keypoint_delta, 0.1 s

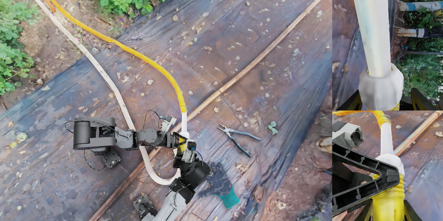R 79 914 93, -5 59 81, 98 18 -7, 42. L 79 904 124, 97 22 -1, 22 -97 -7, 69. Camera 1002, 0 96 29, 100 0 0

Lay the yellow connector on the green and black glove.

R500498501513501499487496501 L500500509502499490498507490
